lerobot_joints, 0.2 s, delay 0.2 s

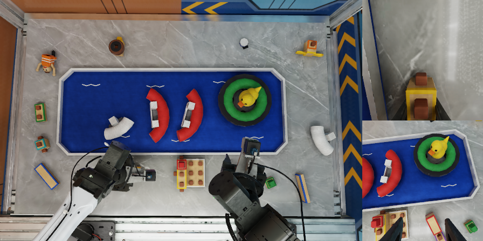R joints 43 74 70 -63 27 45, 260 -164 211, 58 -8 -81, -13 -99 1, 53. L joints -28 87 45 -42 13 63, 206 151 25, -2 -25 -97, -100 2 1, 31. Camera 301 -10 860, 10 -1 -100, 1 -100 1
{"right_j1.pos": 43.5, "right_j2.pos": 73.7, "right_j3.pos": 70.1, "right_j4.pos": -62.8, "right_j5.pos": 26.9, "right_j6.pos": 44.8, "right_grip.pos": 57, "left_j1.pos": -28.5, "left_j2.pos": 87.3, "left_j3.pos": 45.2, "left_j4.pos": -42.3, "left_j5.pos": 13.3, "left_j6.pos": 62.7, "left_grip.pos": 33}

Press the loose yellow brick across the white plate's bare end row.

{"right_j1.pos": 36.8, "right_j2.pos": 72.3, "right_j3.pos": 78.1, "right_j4.pos": -72.7, "right_j5.pos": 27.2, "right_j6.pos": 46.0, "right_grip.pos": 57, "left_j1.pos": -32.3, "left_j2.pos": 88.1, "left_j3.pos": 58.3, "left_j4.pos": -55.4, "left_j5.pos": 10.5, "left_j6.pos": 50.8, "left_grip.pos": 0}
